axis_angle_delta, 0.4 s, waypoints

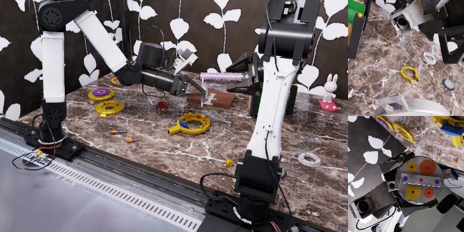R 311 -129 189, -15 92 -35, -71 -35 -61, 66. L 290 -44 137, 32 -91 -25, -81 -40 43, 68. Camera -500 -400 527, 76 44 -48, 49 -87 -1

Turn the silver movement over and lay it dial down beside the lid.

right position: 0.0 0.0 0.0; gripper: 6.6
left position: 0.6 -1.3 3.4; rotation: -0.41 -0.86 -0.31 9.5; gripper: 5.4
